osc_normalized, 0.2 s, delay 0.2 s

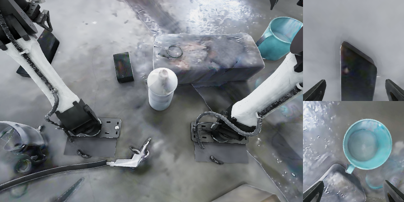R 362 -410 200, 18 -27 -94, -59 -80 12, 94. L 397 504 77, 3 3 -100, -14 -99 -3, 93. Camera -78 4 547, 33 3 -94, 4 -100 -1

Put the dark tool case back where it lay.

[0.000, 0.000, 0.000, 0.000, 0.000, 0.000, -1.00, 0.018, -0.022, -0.047, -0.017, 0.016, -0.023, -0.99]
